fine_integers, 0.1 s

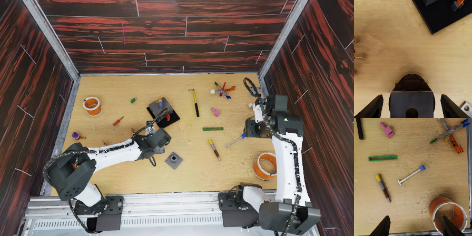R 237 -339 226, 38 -2 -93, -6 -100 0, 62. L 257 84 57, 49 0 -87, 3 -100 1, 76. Camera -108 -8 936, 50 -3 -86, -3 -100 1
23737,-33931,22583,30725,-985,6051,6228,25713,8421,5692,30353,417,8001,7586

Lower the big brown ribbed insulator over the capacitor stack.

23738,-33929,22581,30736,-990,6025,6238,26227,8514,4874,30382,387,8120,7690
